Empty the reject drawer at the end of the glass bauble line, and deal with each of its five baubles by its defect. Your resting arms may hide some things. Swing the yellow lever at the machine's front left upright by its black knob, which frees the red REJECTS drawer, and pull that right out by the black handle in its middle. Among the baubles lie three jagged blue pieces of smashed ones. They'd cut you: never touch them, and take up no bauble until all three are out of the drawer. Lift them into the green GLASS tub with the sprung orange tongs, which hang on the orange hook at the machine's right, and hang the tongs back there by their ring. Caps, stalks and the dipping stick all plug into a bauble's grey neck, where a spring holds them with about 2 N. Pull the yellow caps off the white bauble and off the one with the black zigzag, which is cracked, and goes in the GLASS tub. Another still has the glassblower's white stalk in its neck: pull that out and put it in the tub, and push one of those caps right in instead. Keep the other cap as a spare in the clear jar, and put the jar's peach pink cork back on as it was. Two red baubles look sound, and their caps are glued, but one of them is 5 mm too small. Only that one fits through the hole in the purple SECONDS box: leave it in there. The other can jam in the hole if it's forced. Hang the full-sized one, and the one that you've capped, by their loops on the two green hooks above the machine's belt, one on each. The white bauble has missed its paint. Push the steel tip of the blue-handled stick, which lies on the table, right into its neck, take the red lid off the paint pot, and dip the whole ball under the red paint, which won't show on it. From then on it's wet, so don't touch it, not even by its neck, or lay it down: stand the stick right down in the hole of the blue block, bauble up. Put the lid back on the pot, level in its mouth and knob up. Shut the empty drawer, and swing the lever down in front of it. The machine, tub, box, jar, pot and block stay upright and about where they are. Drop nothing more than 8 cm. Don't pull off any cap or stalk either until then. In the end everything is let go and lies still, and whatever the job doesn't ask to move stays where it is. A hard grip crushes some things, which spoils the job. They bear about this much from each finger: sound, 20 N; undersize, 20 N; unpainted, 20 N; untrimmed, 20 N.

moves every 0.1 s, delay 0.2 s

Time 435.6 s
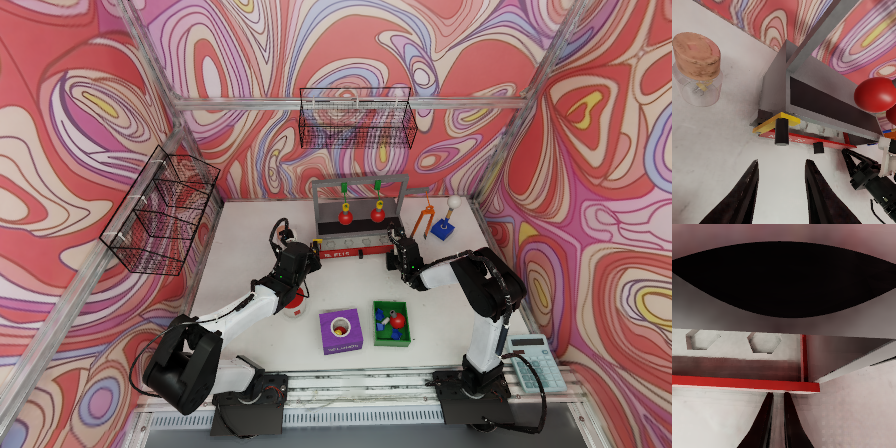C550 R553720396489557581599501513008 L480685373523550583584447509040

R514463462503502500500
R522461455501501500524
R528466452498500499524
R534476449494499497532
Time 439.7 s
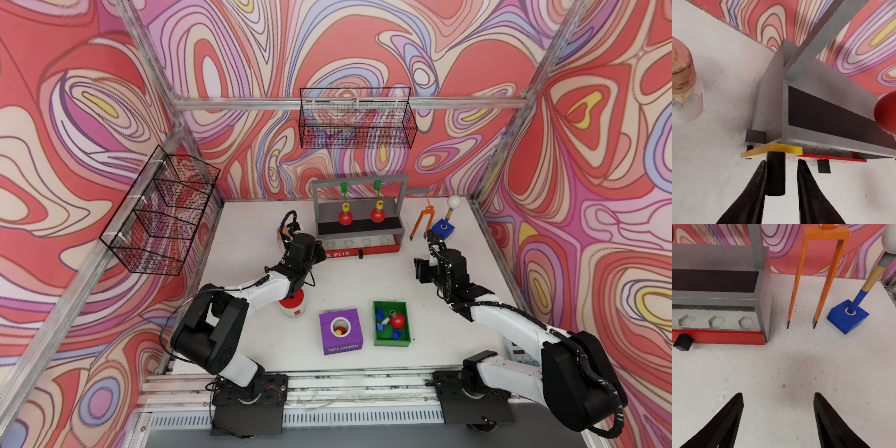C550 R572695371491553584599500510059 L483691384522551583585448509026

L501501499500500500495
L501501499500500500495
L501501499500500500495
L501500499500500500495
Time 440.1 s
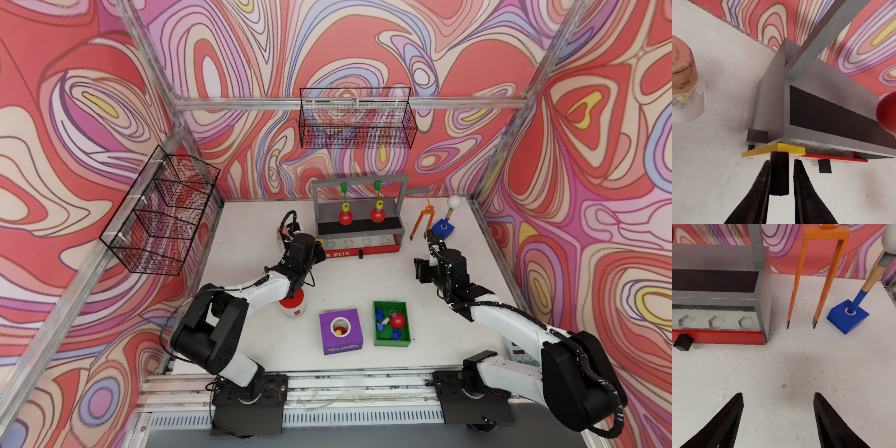C550 R572695371491553584599500510059 L483691384522551583585448509019

L500500500500500500495
L500500500500500500495
L500500500500500500495
L501500500500500500495
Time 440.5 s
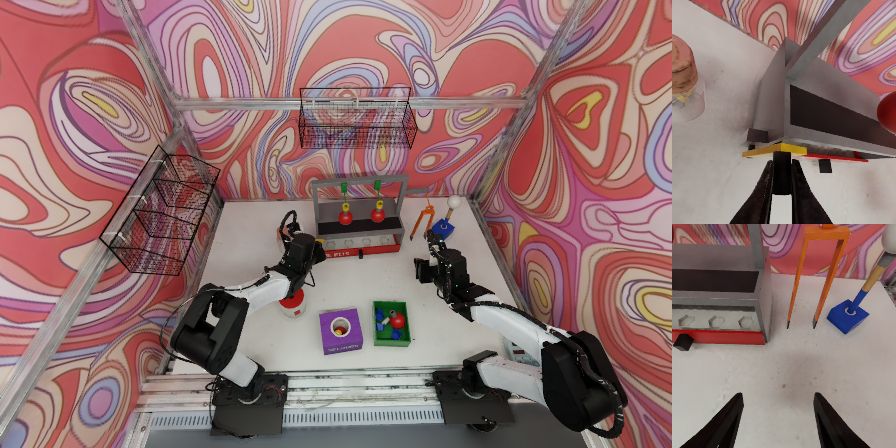C550 R572695371491553584599500510059 L483691384522551583585448509016

L506502500500500504509
L512503501499500508500
L521510503498500516500
L528515503498500522500
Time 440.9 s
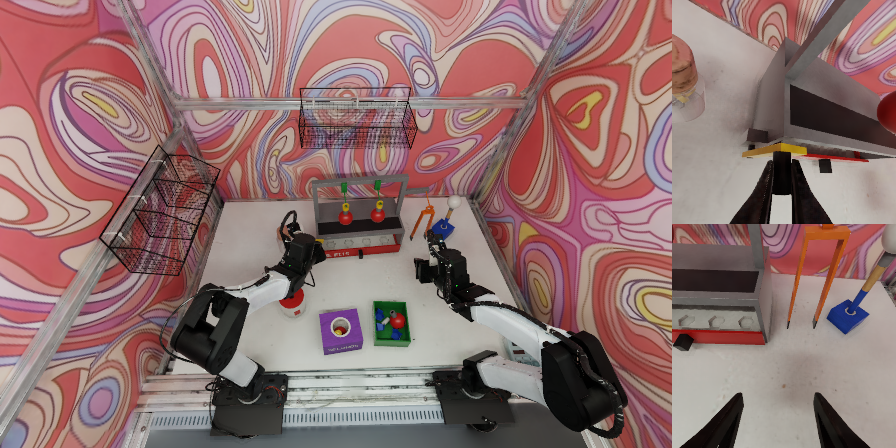C550 R572695371491553584599500510059 L483691384521551583586449509016

L526522502498499526500
L522527502498499527500
L516532502497499528500
L511535501497499528500
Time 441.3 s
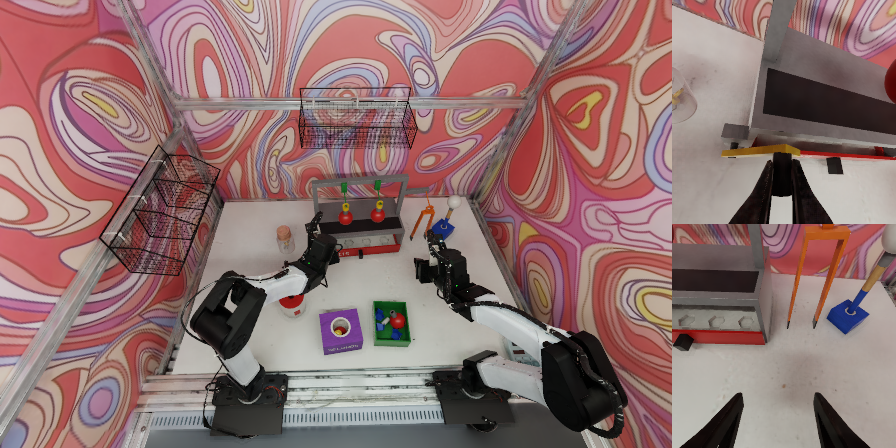C550 R572695371491553584599500510059 L493696385511556582594468509017

L504530500498499524500
L499524499499499520500
L497511499499499514500
L497504500500499509500
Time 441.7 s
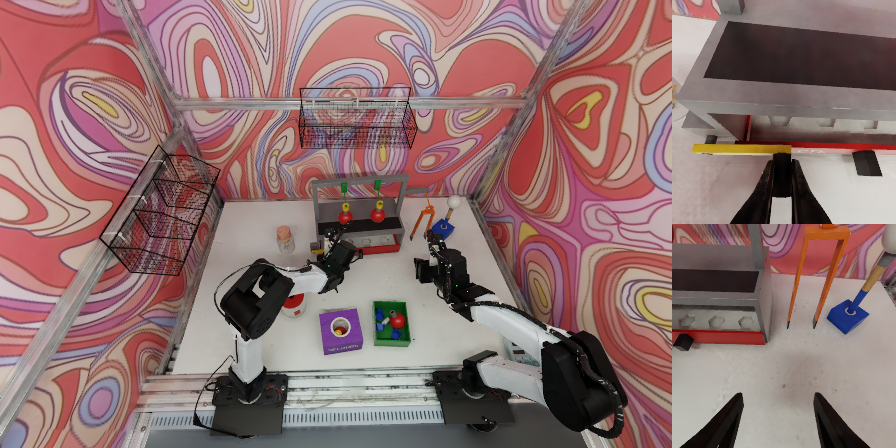C550 R572695371491553584599500510059 L498707386497559580599492510016

L497502499499499506500
L497502499499499505500
L497502499499499505500
L497502499499499505500
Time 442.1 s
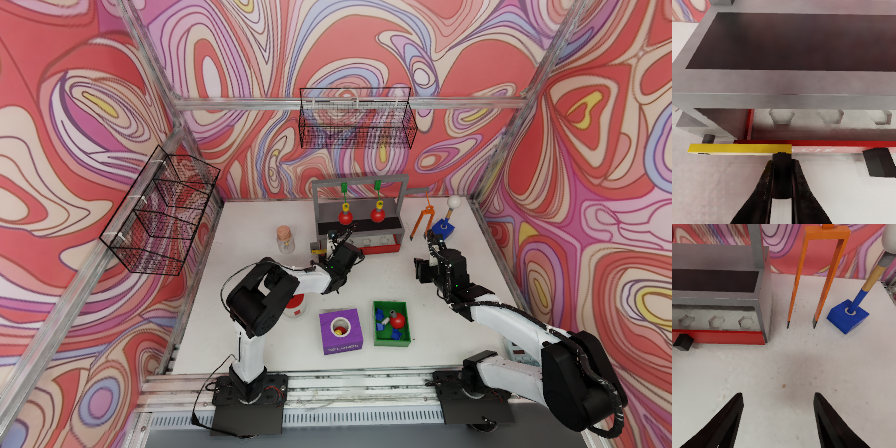C550 R572695371491553584599500510059 L498709386494559580600498509016

L497502499500499504520
L497502499500500503520
L497502499500500502511
L498502499
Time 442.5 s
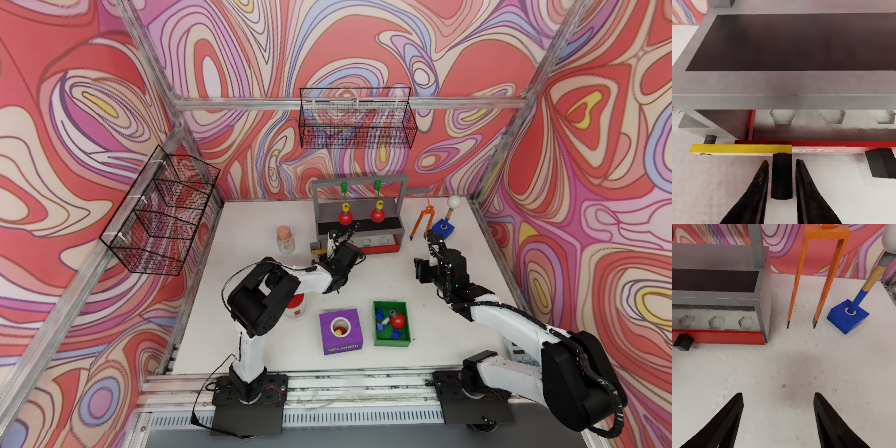C550 R572695371491553584599500510059 L497709386491559581600501510035

L499502498
L499502498
L500498492
L501493485
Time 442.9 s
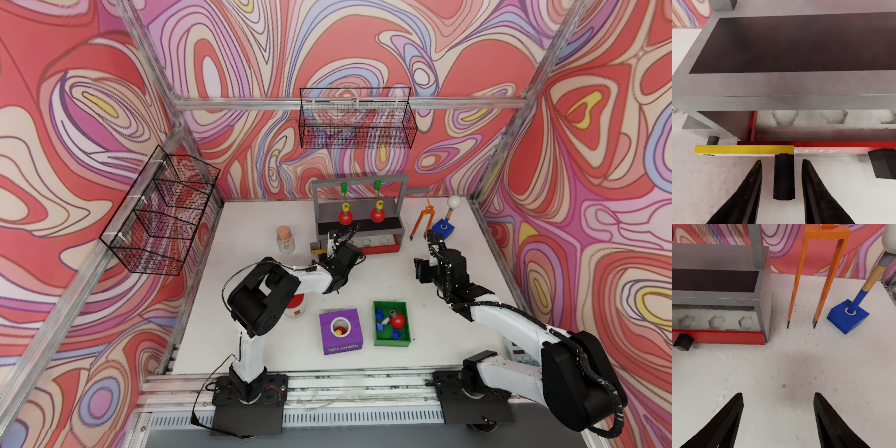C550 R572695371491553584599500510059 L497708386491558581600502510035

L502485474
L501474466
L500468469501498497500
L498470474502497496500
L494483484501496498500
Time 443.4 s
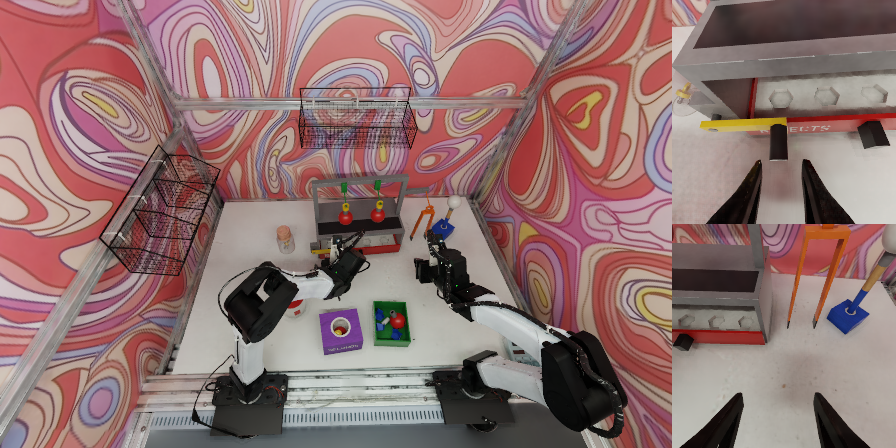C550 R572695371491553584599500510059 L500706379492560580600505507035

L491493490499496499500
L492497495499497499500
L493495497500498498500
L495494498501498497500
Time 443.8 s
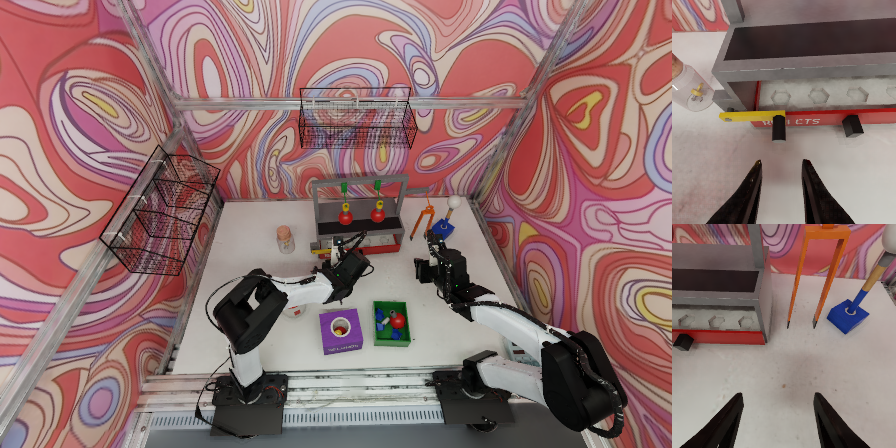C550 R572695371491553584599500510059 L500702374491559580600504508035

L495494498501498497500
L496493499501498497500
L498494500
L499497500
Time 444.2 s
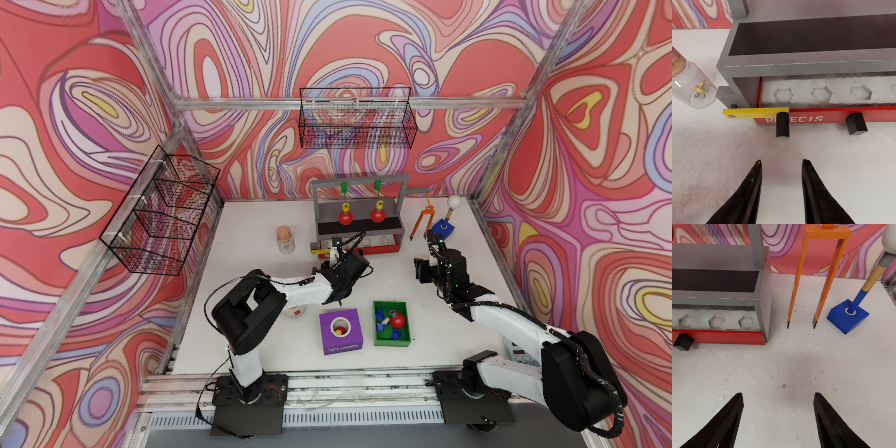C550 R572695371491553584599500510059 L499701373491559580600503509035

hold
hold
hold
hold
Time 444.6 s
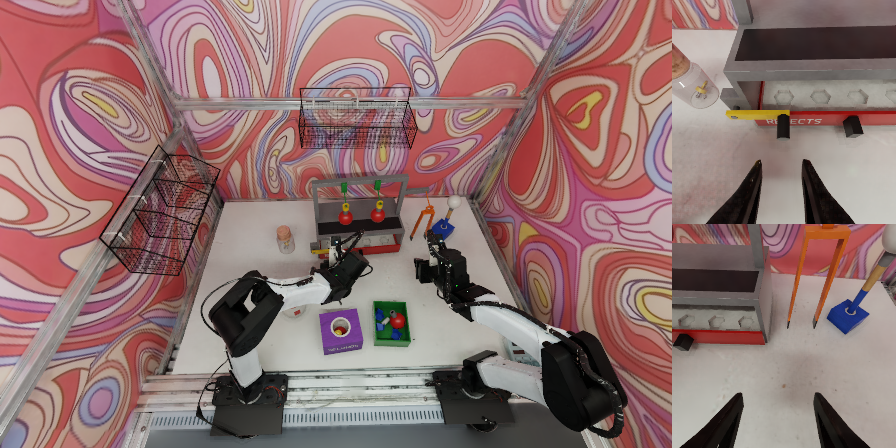C550 R572695371491553584599500510059 L499700373491559580600501510035

hold
hold
hold
hold
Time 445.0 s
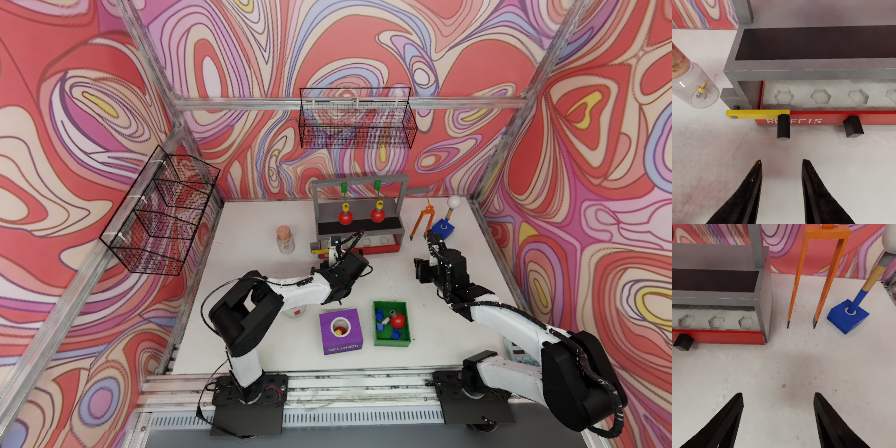C550 R572695371491553584599500510059 L499700373491559580600501510035

hold
hold
hold
hold
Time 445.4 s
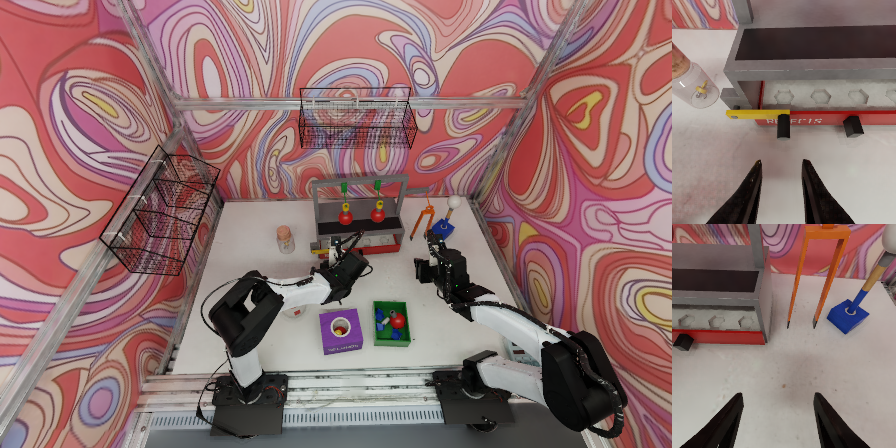C550 R572695371491553584599500510059 L499700373491559580600501510035

hold
hold
hold
hold
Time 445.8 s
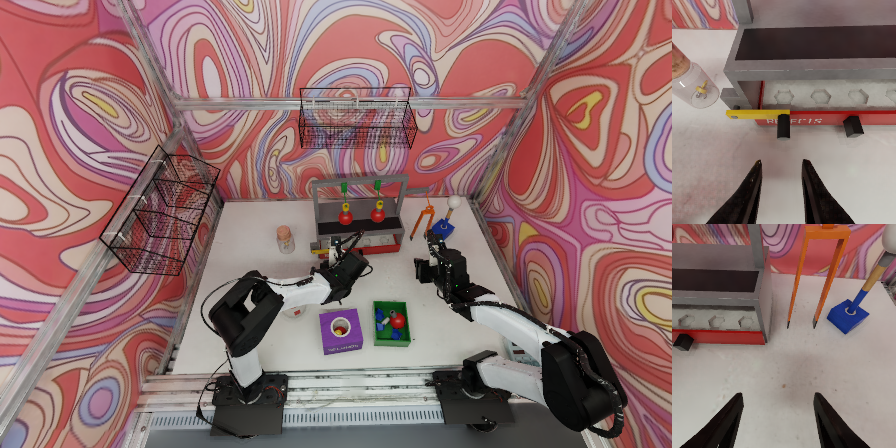C550 R572695371491553584599500510059 L499700373491559580600501510035

done
